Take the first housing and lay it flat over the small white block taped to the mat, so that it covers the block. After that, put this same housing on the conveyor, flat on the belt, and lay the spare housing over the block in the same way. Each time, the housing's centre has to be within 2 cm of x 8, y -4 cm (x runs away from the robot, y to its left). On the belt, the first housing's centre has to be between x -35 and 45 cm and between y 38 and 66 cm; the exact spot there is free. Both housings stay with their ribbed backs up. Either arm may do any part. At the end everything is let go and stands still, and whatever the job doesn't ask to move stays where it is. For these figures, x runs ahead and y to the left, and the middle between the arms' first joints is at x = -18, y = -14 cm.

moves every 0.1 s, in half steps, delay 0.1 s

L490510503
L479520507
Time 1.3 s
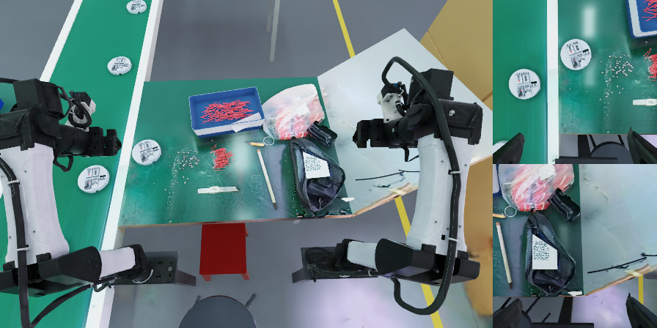C562 R581641345497589545600502503092 L403641338497590544600501505092

L457546511494498500500
L441564518492500499500
L420588522480498499494
L408606525470498496494
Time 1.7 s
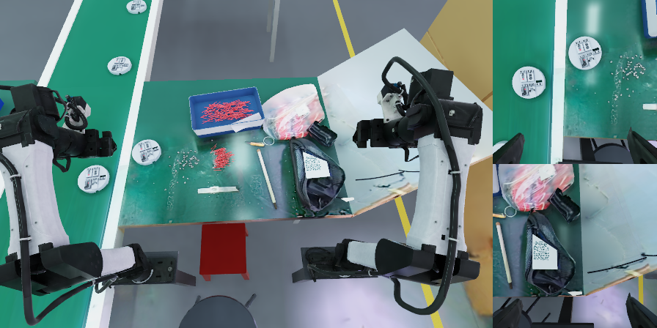C562 R581641345497589545600502503092 L395649340495591540599501510091

L400614529462496495493
L396616529460496495500
L392610528462494497494
L383598532466492500500
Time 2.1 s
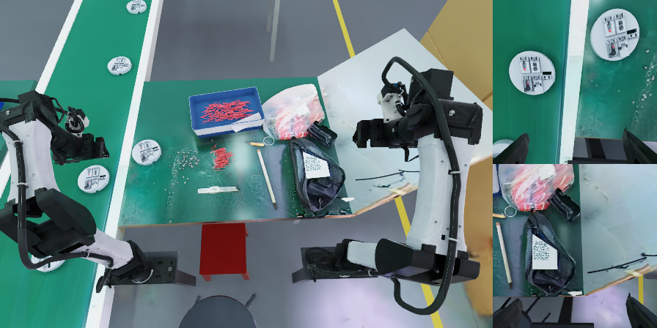C562 R581641345497589545600502503092 L380670344501599517599496516082

L388598530474494502494
L394606524478496502500
L416602518486500503500
L433594517496502506500
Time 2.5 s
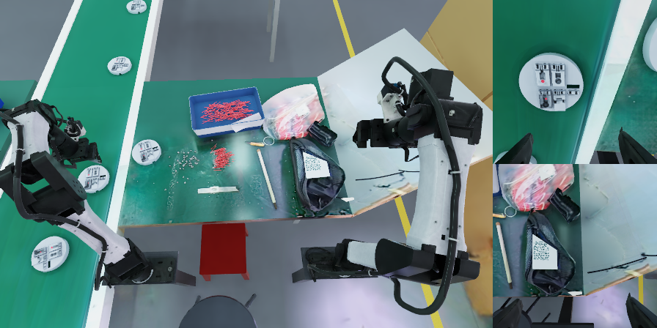C562 R581641345497589545600502503092 L365689348504600500597496522076

L457570511500504506500
L478556498500504504500
L491538491496504502500
L493524489496504500500
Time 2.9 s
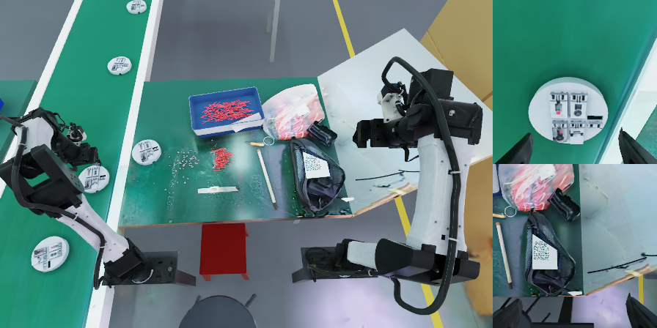C562 R581641345497589545600502503092 L359700351502600501598498522076

L493514491
L493514491
L492514493
L490512493
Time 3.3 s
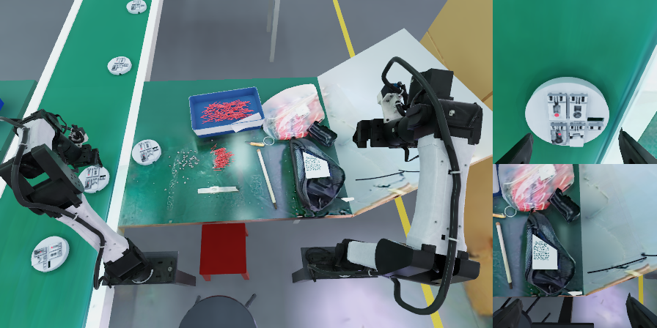C562 R581641345497589545600502503092 L359701351502600500598498521076

L492510493
L496508496
L498506498
hold
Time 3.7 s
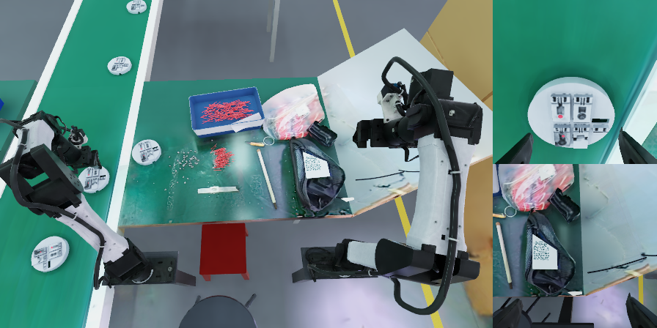C562 R581641345497589545600502503092 L358702350502600500598499521076

hold
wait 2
L498510500
L494518498
L494530494
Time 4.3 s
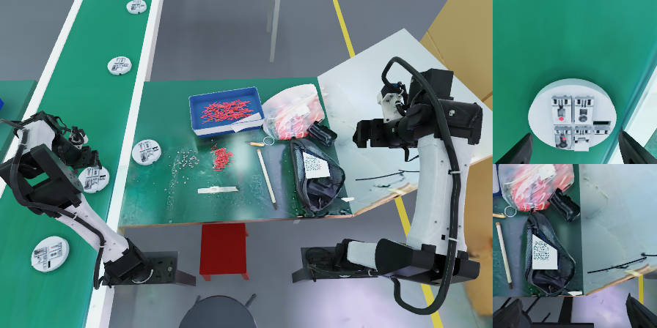C562 R581641345497589545600502503092 L357703350501600500598499520076

L496538494
L500532496
L502524496
L502510498
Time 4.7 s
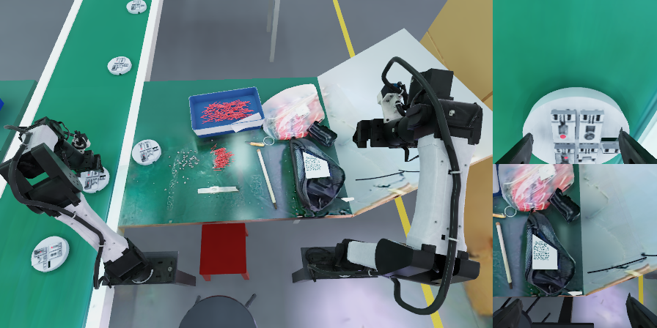C562 R581641345497589545600502503092 L357709349501600500598499521076

hold
hold
hold
L500502500500502500460
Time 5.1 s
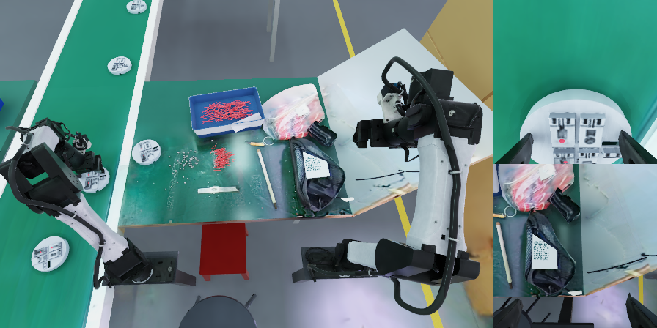C562 R581641345497589545600502503092 L357710349501600499598499521075

L500502500500502500460
L502502498498500500478
L504502498498500500489
L504502498498500500489
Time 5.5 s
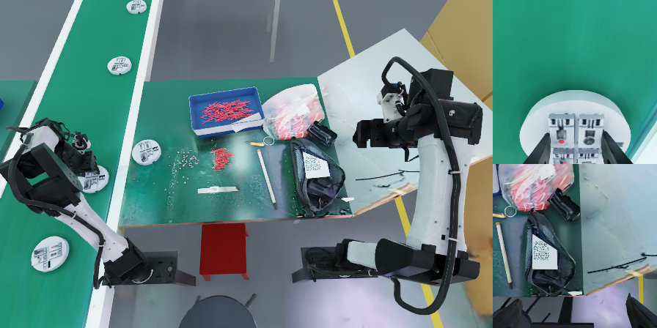C562 R581641345497589545600502503092 L356709349501600500598499520043

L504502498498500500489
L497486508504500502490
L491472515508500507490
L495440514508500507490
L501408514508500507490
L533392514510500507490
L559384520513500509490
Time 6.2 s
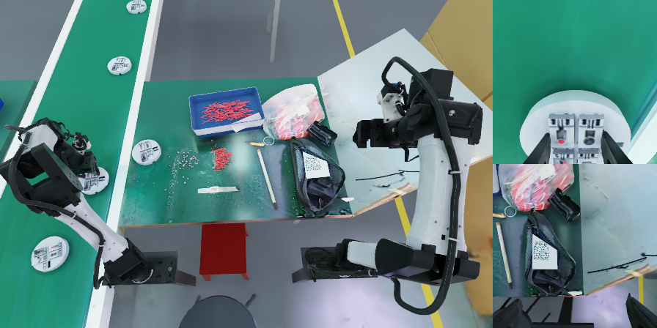C562 R581641345497589545600502503092 L358707347503600496598498520043

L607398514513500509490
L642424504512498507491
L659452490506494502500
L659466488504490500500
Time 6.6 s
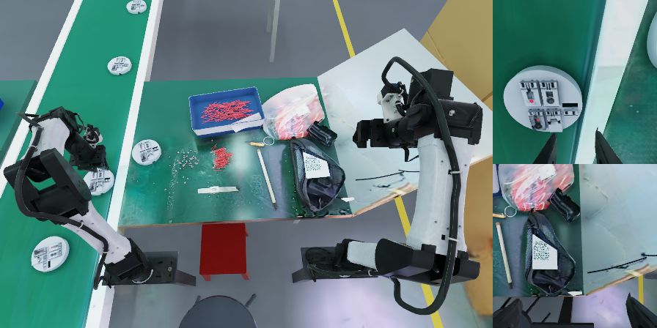C562 R581641345497589545600502503092 L376697347502600497599499516032

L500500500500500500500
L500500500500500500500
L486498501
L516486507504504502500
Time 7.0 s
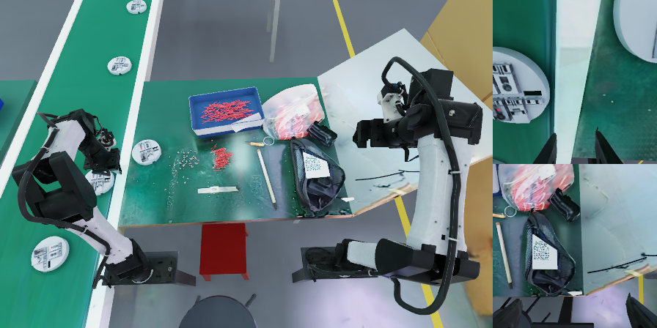C562 R581641345497589545600502503092 L385698344503600492599499516032

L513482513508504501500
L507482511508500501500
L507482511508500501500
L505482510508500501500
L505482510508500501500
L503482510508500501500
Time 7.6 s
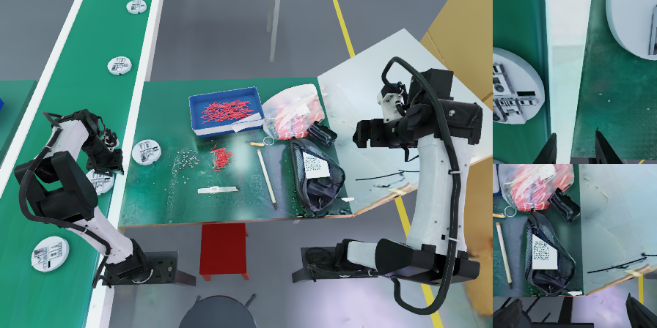C562 R581641345497589545600502503092 L386699344502600491599499515032

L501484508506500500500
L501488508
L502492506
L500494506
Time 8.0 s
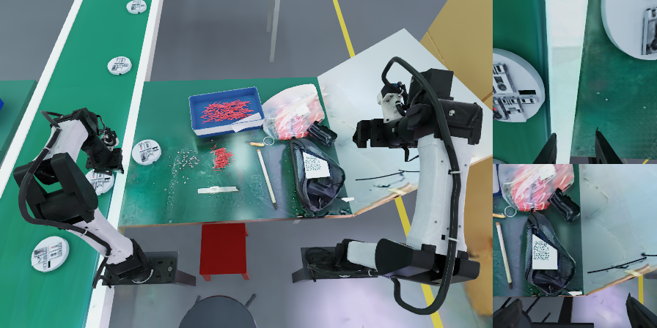C562 R581641345497589545600502503092 L387697345502600493599499514032

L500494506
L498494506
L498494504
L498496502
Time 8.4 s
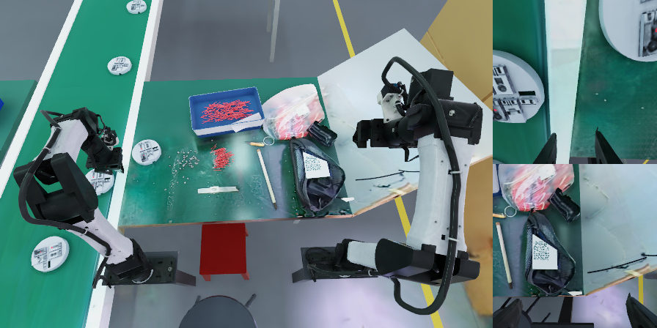C562 R581641345497589545600502503092 L387697345502600494599499514032

hold
hold
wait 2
L490494501500500500516
L482488501500500500516
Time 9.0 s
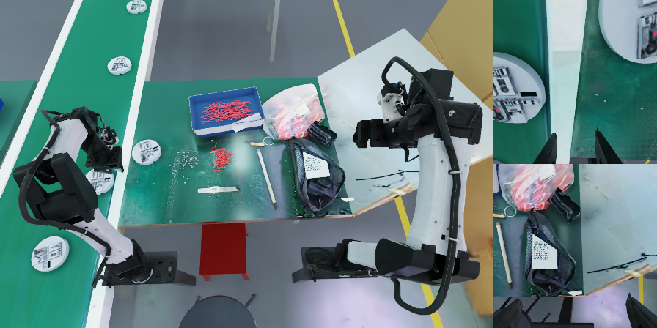C562 R581641345497589545600502503092 L386696346502600495599499514036

L456486503502498500525
L432492501502498500517
L404506503502494500516
L392524502502494500509
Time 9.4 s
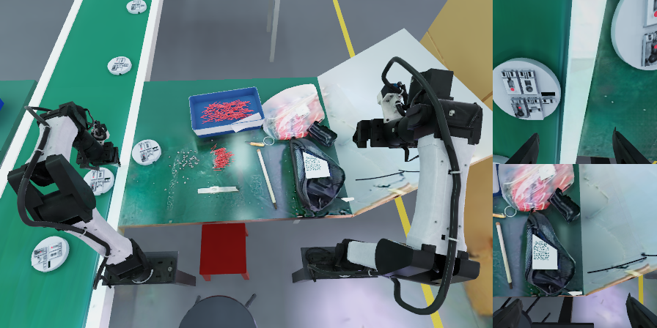C562 R581641345497589545600502503092 L379691348500600500599500517066

L406552499496496498505
L422566496496500496500
L452568501496504496500
L474564498494506496500
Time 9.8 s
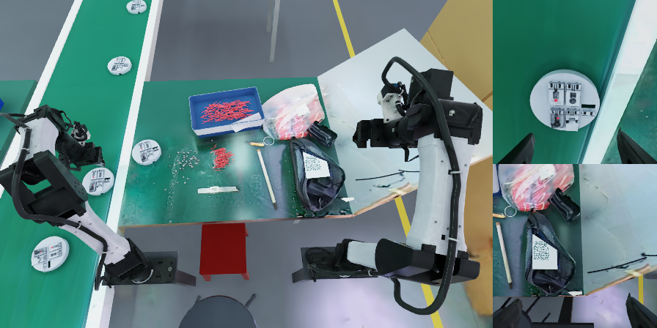C562 R581641345497589545600502503092 L365694349498600503597501522073

L488550495494506496500
L497544490492504493500
L499542486490502493500
L499542486490502493500
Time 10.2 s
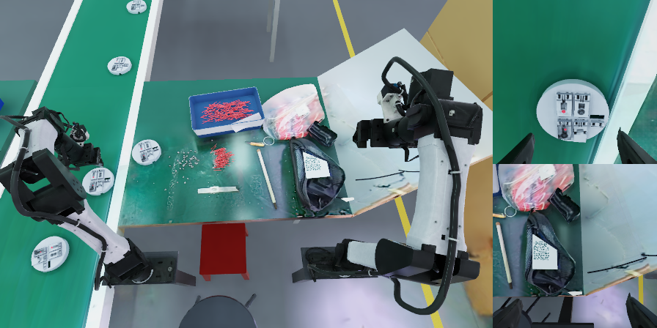C562 R581641345497589545600502503092 L362696350498600504598501521073

L499542486490502493500
L499542486490502493500
L501536486490500493500
L501522488494500496500
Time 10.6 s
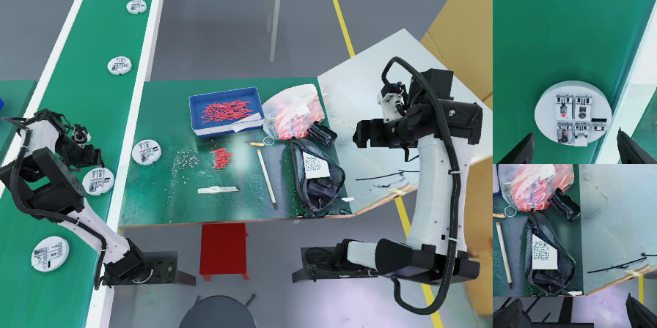C562 R581641345497589545600502503092 L362699349499600502598500520073

L500510494
L500504496
hold
hold
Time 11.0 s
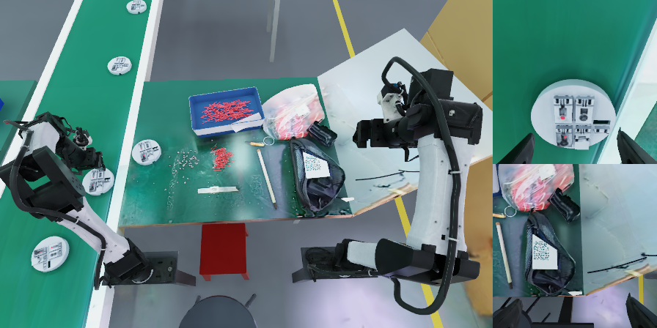C562 R581641345497589545600502503092 L362702348501600500598499520073

hold
hold
L498508500
L498518498
L498530496
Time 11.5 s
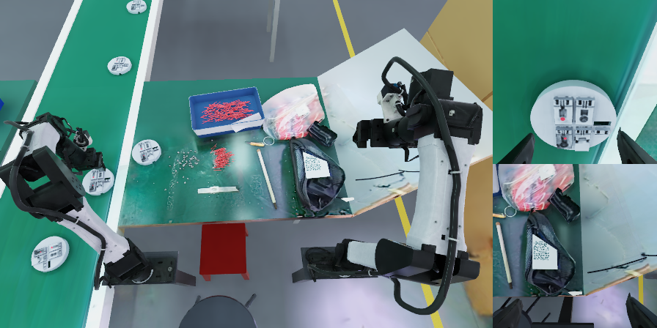C562 R581641345497589545600502503092 L362702348500600501598499520073

L500538496498502498500
L502534496
L502528496
L502516498
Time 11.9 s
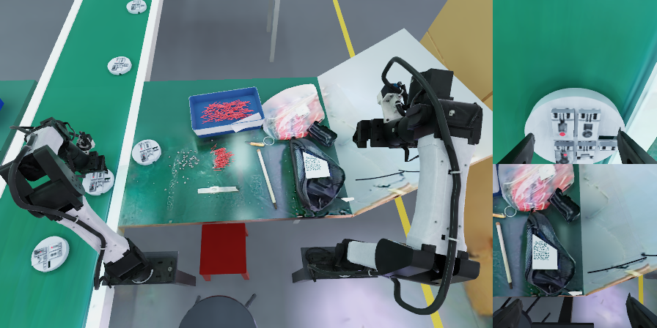C562 R581641345497589545600502503092 L362708348501600501598499520073

L500508500
L500504500
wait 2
L495488508504500504500
L489474517510500507500
L489456515508500507500
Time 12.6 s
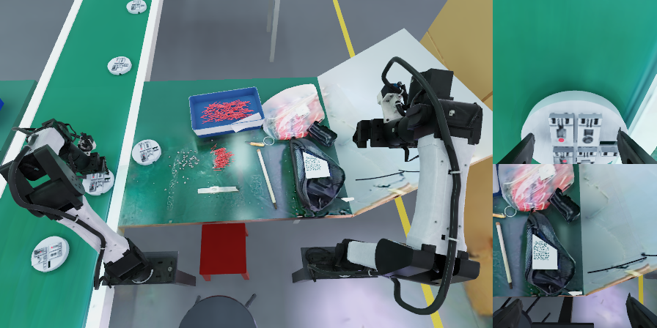C562 R581641345497589545600502503092 L362709348501600501598499519073

L491438513508500507500
L496444506504500504500
L500456498500500500500
L500462500
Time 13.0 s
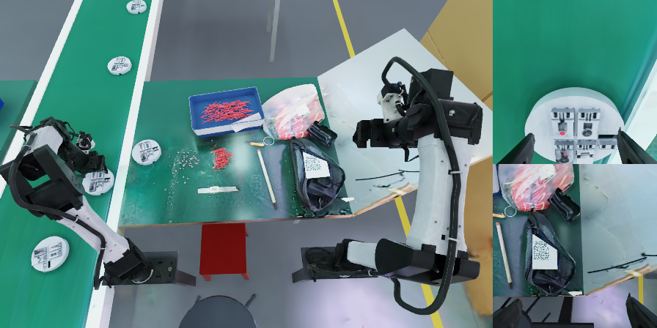C562 R581641345497589545600502503092 L362707347502600499598498519073

L493464510506500504500
L491466513508500507500
L491466511508500507500
L491466511508500507500
L493468512506500506500
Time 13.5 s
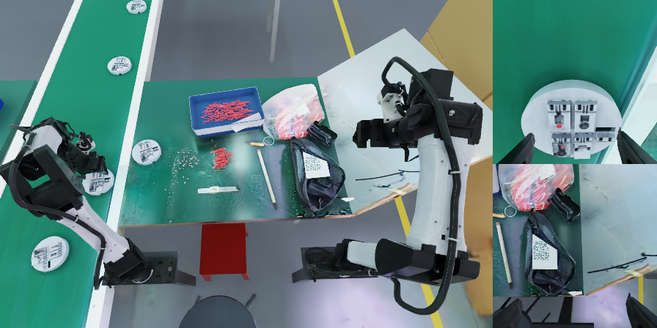C562 R581641345497589545600502503092 L363706347503600498598498519073

L493470510506500504500
L495474508506500504500
L498482506
L498490502
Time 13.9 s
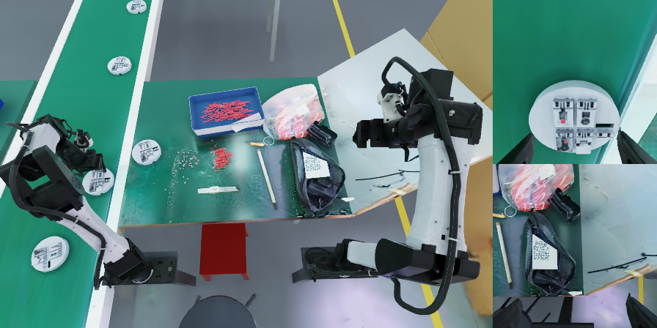C562 R581641345497589545600502503092 L362703348501600500598499519073

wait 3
L502510498
L502518498
L504532494
L504544494
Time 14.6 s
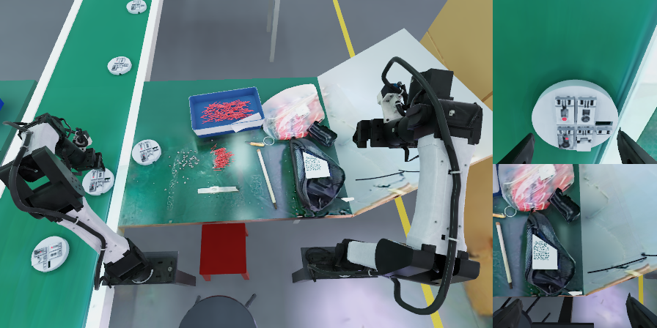C562 R581641345497589545600502503092 L361702348500600501598499519073

L509548489
L509546487494500498500
L509538487492500495500
L509534487492500495500
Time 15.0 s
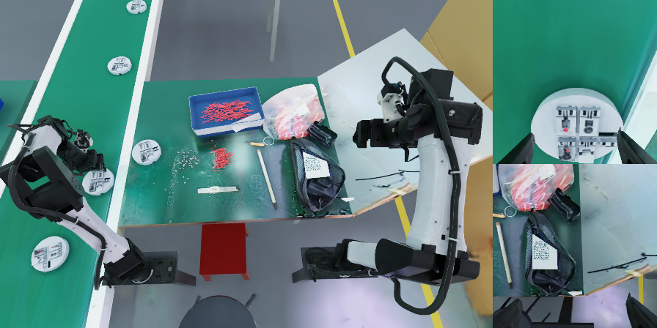C562 R581641345497589545600502503092 L361705349499600503598500519073

L509532489492500495500
L509530487492500495500
L509530487492500495500
L509532487492500495500
L509530489492500495500
L505524492494500498500
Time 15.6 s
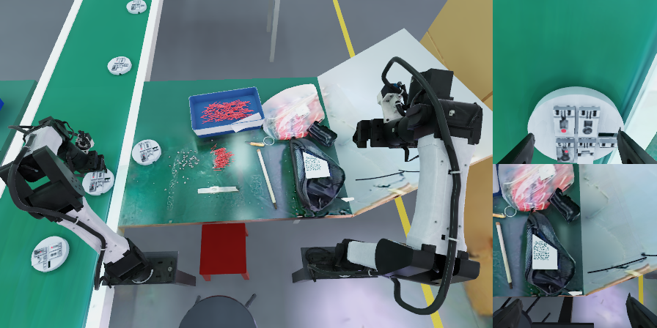C562 R581641345497589545600502503092 L362706348500600502598500519073

L502518496
L502510498
L502506500
hold
